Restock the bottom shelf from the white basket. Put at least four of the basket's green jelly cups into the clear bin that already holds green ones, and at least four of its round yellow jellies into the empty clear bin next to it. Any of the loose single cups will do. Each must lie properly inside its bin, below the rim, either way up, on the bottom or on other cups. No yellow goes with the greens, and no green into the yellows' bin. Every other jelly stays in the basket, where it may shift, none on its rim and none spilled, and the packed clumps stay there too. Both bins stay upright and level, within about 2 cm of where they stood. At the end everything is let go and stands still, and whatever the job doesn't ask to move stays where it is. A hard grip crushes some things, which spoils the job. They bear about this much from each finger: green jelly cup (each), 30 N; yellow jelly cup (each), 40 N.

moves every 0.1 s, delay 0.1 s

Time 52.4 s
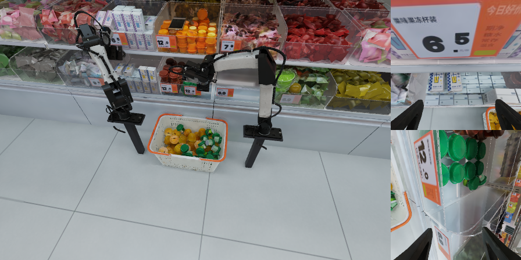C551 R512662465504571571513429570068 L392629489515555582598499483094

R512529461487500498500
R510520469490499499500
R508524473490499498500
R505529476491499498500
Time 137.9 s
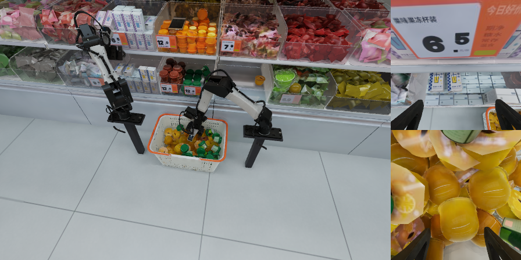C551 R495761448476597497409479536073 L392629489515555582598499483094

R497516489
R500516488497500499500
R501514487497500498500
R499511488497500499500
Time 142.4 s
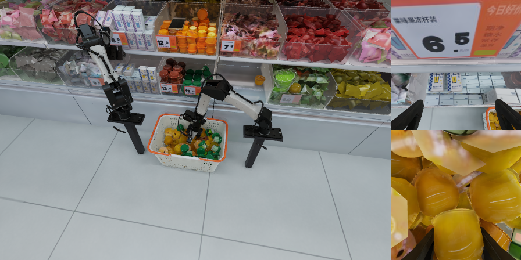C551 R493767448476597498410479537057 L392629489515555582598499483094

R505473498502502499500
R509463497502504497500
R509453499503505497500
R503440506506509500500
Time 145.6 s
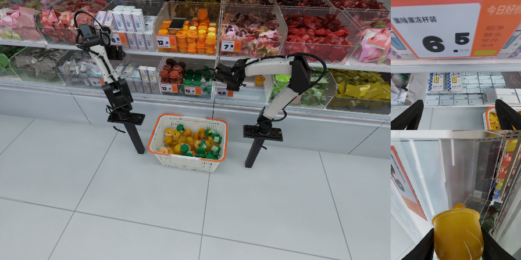C551 R557659468526556579516417554057 L392629489515555582598499483094

R518494520513513502500
R516492517512511503500
R516491515512510502500
R513490513511509502500
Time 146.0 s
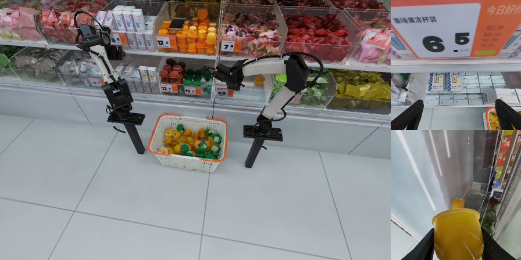C551 R562662472535552578521415548057 L392629489515555582598499483094

R512490511510508501500
R512490510510507501500
R511488509509506501500
R507485508509504502500
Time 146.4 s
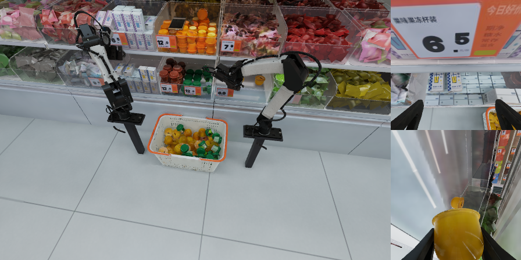C551 R564662474539551577524414545057 L392629489515555582598499483094

R502482508509503503500
R502482507509503503500
R502483507508503503500
R502483507508503503500
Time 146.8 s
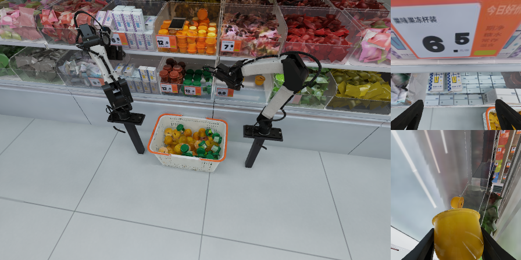C551 R564663475539550577524414544057 L392629489515555582598499483094

R502482507508503503500
R502482507508503503500
R502482507508503503500
R502482507508503503500
R502482507509503503500
R502482507508502503500
R502485505507502503500
R501487504506501503500
R501487503505501502500
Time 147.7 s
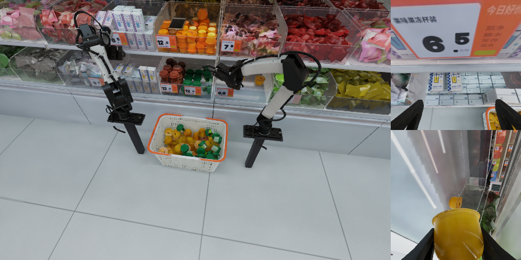C551 R564661475540548578525412541057 L392629489515555582598499483094

R501488503505501502500
R502488503505501502500
R501488503505501502500
R501488503505501502500
R501488503504501502500
R501488503504501502500
R501488503504501502500
R502489502504501502500
R502489502504501502500
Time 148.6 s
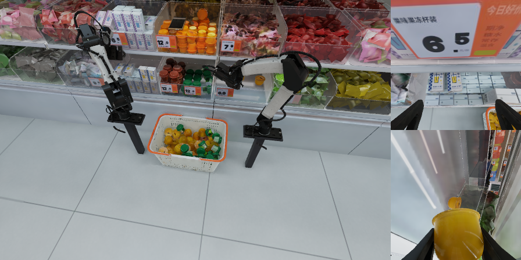C551 R564661476540548578525412541057 L392629489515555582598499483094

R502489502504501502500
R502489502504501502500
R502489502504501502500
R502489502504501502500
R507485504505500499500
R512481506506499497500
R515482511507499493500
R516488514506499490500
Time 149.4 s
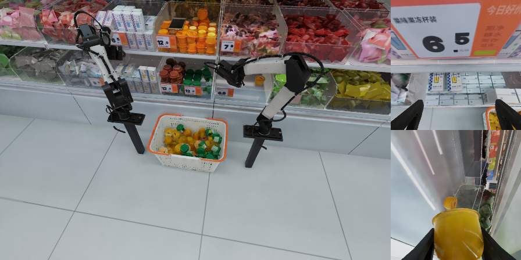C551 R566656477541544580527410535057 L392629489515555582598499483094

R514503518504500487500
R511513521501500486500
R507517524501501489500
R504519527501502491500
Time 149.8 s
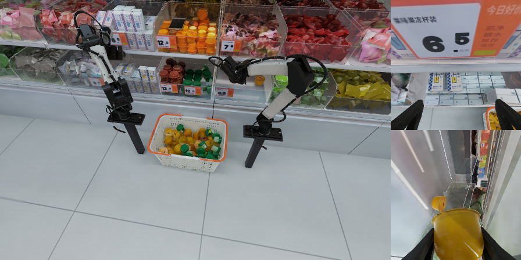C551 R572654483546536581520407530057 L392629489515555582598499483094

R503518527503504495500
R504517523505504498500
R505521516506505501500
R506526511506507504500
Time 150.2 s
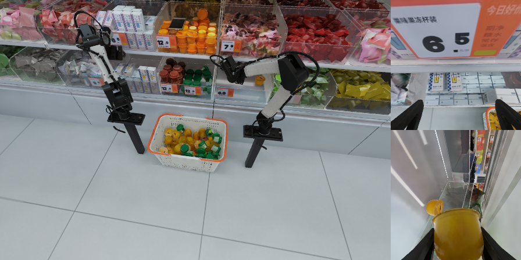C551 R574658490552531580518405525057 L392629489515555582598499483094

R509534505502508503500
R512539500499509503500
R514535498498510504500
R515530498498511505500
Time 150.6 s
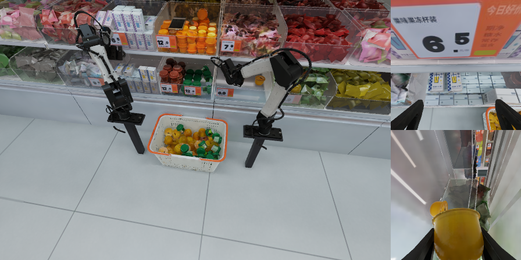C551 R576663493557530577522405520057 L392629489515555582598499483094

R516529499495511507500
R515528502493510510500
R519528502493510513500
R523530501492511515500
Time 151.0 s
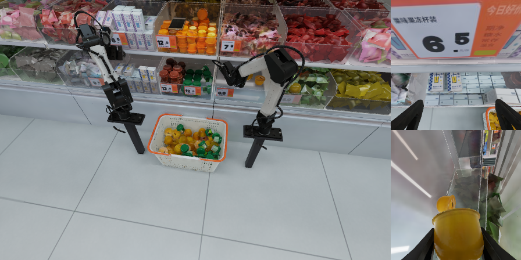C551 R582671493564535568531407519057 L392629489515555582598499483094

R527529499493511515500
R521530493493508513500
R515529491493505511500
R510527490493502508500
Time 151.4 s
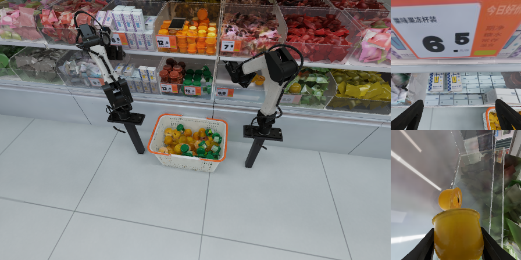C551 R590675494568543559543411515057 L392629489515555582598499483094

R510525490494502508500
R510523490496502509500
R509519493498502509500
R506516494499501509500
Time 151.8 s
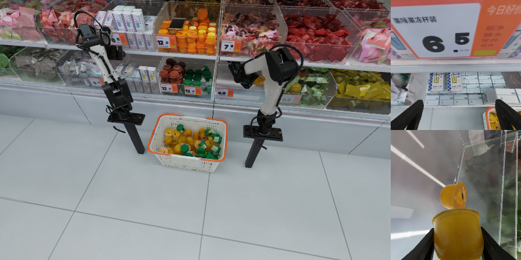C551 R595678493569548554549414514057 L392629489515555582598499483094

R504513495499500508500
R504512494499500507500
R504512494499500506500
R502514495497500503514
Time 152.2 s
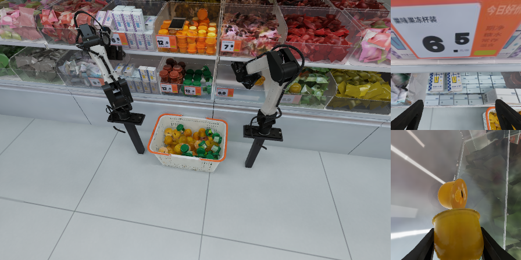C551 R598679492569550553553416511057 L392629489515555582598499483094

R499515496496499500511
R498515496496499500506
R498514496496499500500
R498514496496499500500
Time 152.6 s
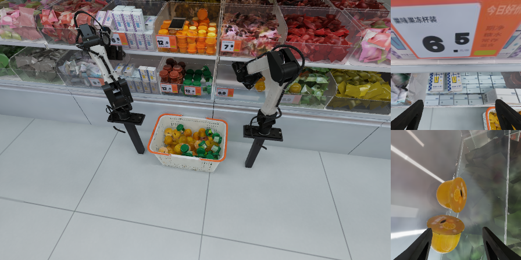C551 R598679492569550552553416511068 L392629489515555582598499483094

R498514497496499500500
R498514496496499500500
R498515496496499500500
R498514496496499500500
R498515496496499500500
R498514496496498500500
R498514496496498500500
R498515496496498500500
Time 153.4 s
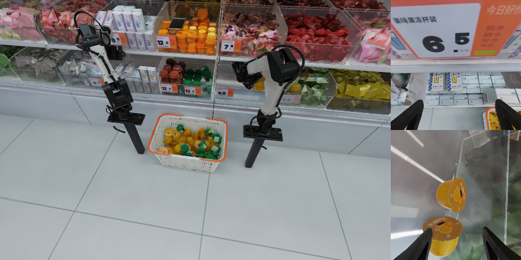C551 R598679492569550552554416510068 L392629489515555582598499483094

R498515496495498500500
R498515495495498500500
R498515495495498500500
R498515495495498500500
R498515495495498500500
R498515495495498500500
R498515495495498500500
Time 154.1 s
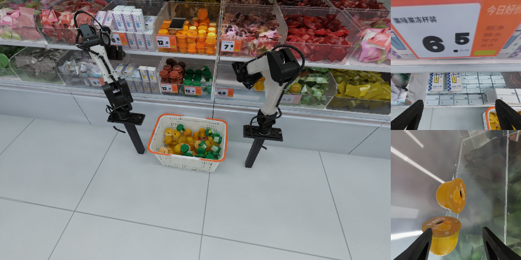C551 R598679493569550553554416510068 L392629489515555582598499483094

R499513495495499500500
R499509497496499500500
R498505499
R498503499
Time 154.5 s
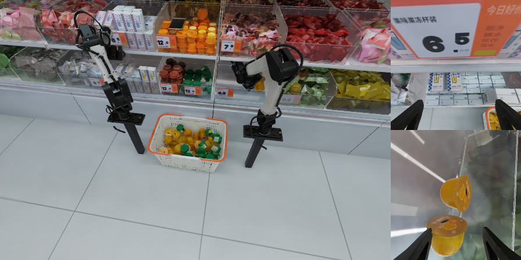C551 R599682492569551551553416512068 L392629489515555582598499483094

R498503499
R498503499
R498503499
R498503499
R498503499
R494501498495497496500
R490500497493495490500
R481491500494492486500
R474479504498490484500
